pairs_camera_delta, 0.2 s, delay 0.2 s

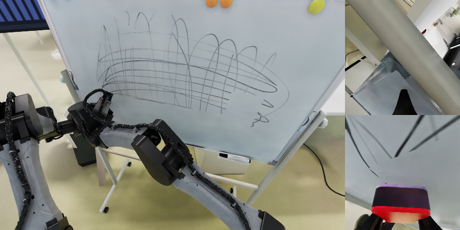R -303 -32 720, -16 -49 85, 83 39 39, 49. L -389 22 808, 64 -27 72, -41 -91 3, 0. Camera 676, 2 -74 -68

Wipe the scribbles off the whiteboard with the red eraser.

R: position x=-6 y=-60 z=-34 rotation rx=+3.1 ry=-8.2 rz=+10.3 grip=-42 | L: position x=+1 y=+5 z=+2 rotation rx=-0.4 ry=+0.4 rz=-0.3
